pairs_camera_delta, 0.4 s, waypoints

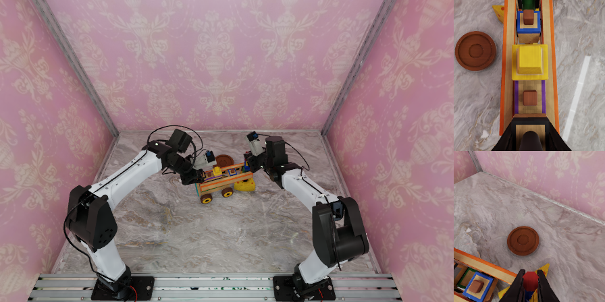R 84 17 887, -51 -20 84, 81 -45 38, 14. L -104 103 846, 48 43 76, 32 73 -61, 31. Camera 872, -1 -64 -77

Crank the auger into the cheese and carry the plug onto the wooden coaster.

R: position x=+22 y=+15 z=-11 rotation rx=+0.5 ry=+1.5 rz=+1.0 grip=-14 | L: position x=-5 y=+6 z=+2 rotation rx=-1.0 ry=-0.2 rz=+1.4 grip=-6
